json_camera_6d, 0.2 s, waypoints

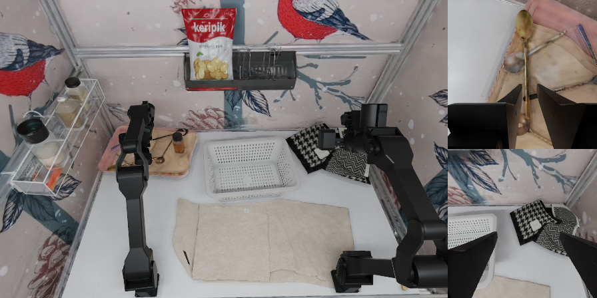R 372 -37 823, 0 -15 99, 100 0 0, 86. L -349 24 1065, -36 61 70, -27 -79 55, 20. Camera 899, 0 -65 -76
{"right": {"position": [0.372, -0.037, 0.823], "rotation": [-0.001, -0.988, -0.155, 1.000, -0.001, 0.000], "gripper": 0.086}, "left": {"position": [-0.349, 0.024, 1.065], "rotation": [-0.893, -0.011, -0.450, -0.266, -0.793, 0.548], "gripper": 0.020}}

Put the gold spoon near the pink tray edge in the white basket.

{"right": {"position": [0.372, -0.037, 0.823], "rotation": [-0.001, -0.988, -0.156, 1.000, -0.001, -0.001], "gripper": 0.086}, "left": {"position": [-0.351, 0.029, 1.071], "rotation": [-0.892, -0.012, -0.452, -0.265, -0.796, 0.544], "gripper": 0.020}}
